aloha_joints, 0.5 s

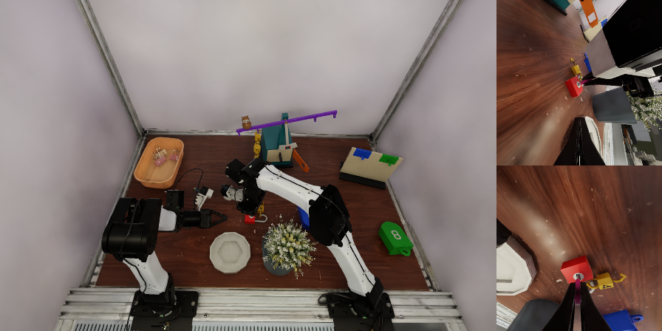R joints 49 133 118 -74 1 -18, 299 42 53, 0 1 -100, 91 -42 -1, 5. L joints -1 99 28 15 69 -7, 270 140 54, 18 -94 -29, -44 -34 83, 0. Camera -147 63 894, 62 -1 -79, 0 -100 2
[-0.016, 1.733, 0.494, 0.270, 1.212, -0.116, 0.00, 0.851, 2.329, 2.065, -1.292, 0.021, -0.310, 0.05]

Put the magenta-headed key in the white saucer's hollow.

[-0.016, 1.733, 0.494, 0.270, 1.212, -0.116, 0.01, 0.856, 2.326, 2.078, -1.311, 0.013, -0.705, 0.00]
